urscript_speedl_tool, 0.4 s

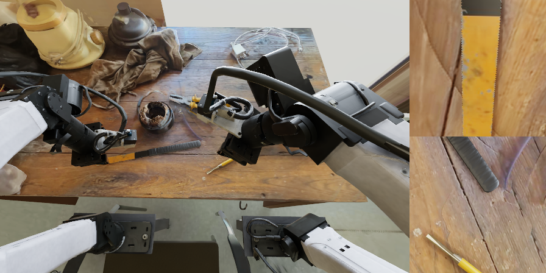R 47 404 157, -45 87 19, 40 1 92, 56. L -283 505 158, 0 100 -1, 21 -1 -98, 44. Camera 559, -1 92 38, 100 1 0

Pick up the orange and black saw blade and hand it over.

speedl(in_tool([-0.001, 0.001, -0.001, 0.00, 0.00, 0.00]), a=5) # right
rq_move(100) # right
speedl(in_tool([0.008, 0.000, 0.011, 0.00, 0.00, 0.04]), a=5) # left
rq_move(134) # left
